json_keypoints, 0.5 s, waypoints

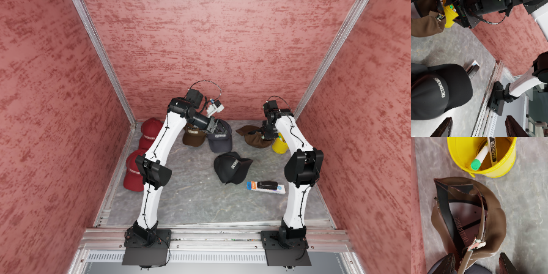R 492 -301 179, 34 -22 -91, -94 -7 -34, 39. L 367 -16 337, -8 -86 -51, -63 -35 69, 50. Camera -117 60 890, 63 -1 -77, 1 -100 1
{"right": {"points": [451.0, -274.4, 288.2, 520.2, -298.8, 188.7, 464.4, -303.2, 168.7]}, "left": {"points": [376.1, 86.5, 398.3, 344.7, -28.8, 361.6, 388.8, -4.1, 313.1]}}

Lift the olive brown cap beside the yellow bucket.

{"right": {"points": [455.4, -279.0, 276.2, 520.2, -304.0, 173.9, 463.1, -306.1, 155.8]}, "left": {"points": [376.1, 86.4, 398.4, 344.7, -28.8, 361.6, 388.8, -4.1, 313.1]}}
